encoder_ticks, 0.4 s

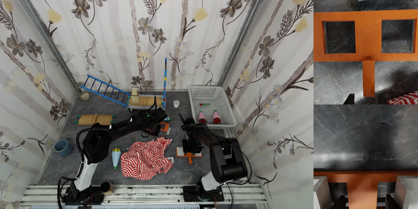R joints 9 89 48 -53 0 11, 216 -267 22, -8 -1 -100, -3 -100 1, 42. L joints -50 125 104 -56 -8 -29, 329 -44 70, 28 -7 -96, -36 -93 -3, 28. Camera -123 -67 891, 63 0 -77, -1 -100 0
2152,3061,2589,1445,2044,2170,42,1482,3470,3232,1415,1952,1720,28

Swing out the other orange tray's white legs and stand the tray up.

2151,3066,2573,1481,2034,2169,43,1480,3429,3290,1356,1951,1708,29
